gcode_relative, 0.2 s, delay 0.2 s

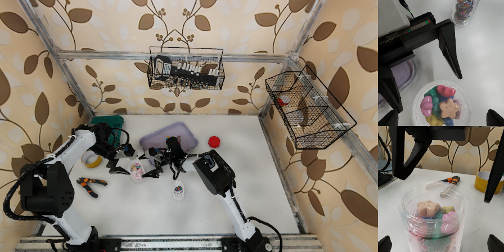R 319 152 86, -31 94 -10, 95 32 1, 93. L 304 190 139, -12 -65 -75, -98 19 -1, 85. Camera -61 -50 850, 64 -3 -77, -1 -100 2

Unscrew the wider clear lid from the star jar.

T1 G91 G1 X0.0 Y1.0 Z0.5 A0.2 B0.0 C0.1 S94.2
T2 G91 G1 X0.1 Y-0.2 Z-0.4 A-0.1 B-0.1 C-0.2 S86.6
